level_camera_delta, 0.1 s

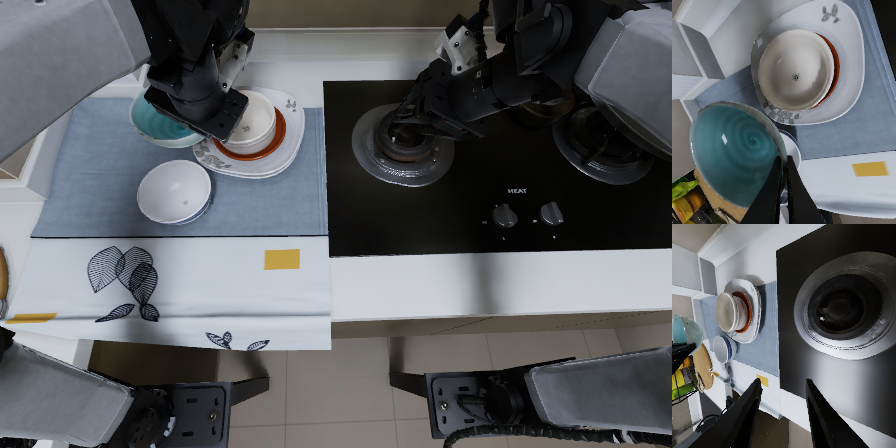R 117 375 323, -50 81 30, 85 52 1, 46. L -177 381 316, -22 92 32, 88 33 -35, 8. Camera 543, 2 92 39, 100 -2 0

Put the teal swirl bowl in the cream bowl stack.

R500500500500500500501 L544498542503527498492
